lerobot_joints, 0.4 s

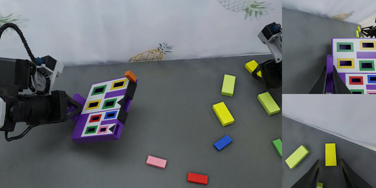R joints -12 106 53 -2 -23 -28, 420 -327 31, 58 29 -76, 41 -91 -2, 50. L joints -11 91 36 2 34 -14, 321 152 58, 39 -65 -66, -29 -76 58, 12. Camera -183 35 808, 58 -4 -81, -7 -100 0
{"right_j1.pos": -11.5, "right_j2.pos": 106.2, "right_j3.pos": 52.6, "right_j4.pos": -2.4, "right_j5.pos": -23.3, "right_j6.pos": -28.3, "right_grip.pos": 53, "left_j1.pos": -10.8, "left_j2.pos": 91.2, "left_j3.pos": 36.5, "left_j4.pos": 2.1, "left_j5.pos": 34.4, "left_j6.pos": -13.6, "left_grip.pos": 13}

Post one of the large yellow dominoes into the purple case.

{"right_j1.pos": -11.6, "right_j2.pos": 109.9, "right_j3.pos": 51.5, "right_j4.pos": 2.7, "right_j5.pos": -23.9, "right_j6.pos": -29.2, "right_grip.pos": 0, "left_j1.pos": -10.7, "left_j2.pos": 90.9, "left_j3.pos": 36.5, "left_j4.pos": 1.4, "left_j5.pos": 34.7, "left_j6.pos": -13.6, "left_grip.pos": 0}
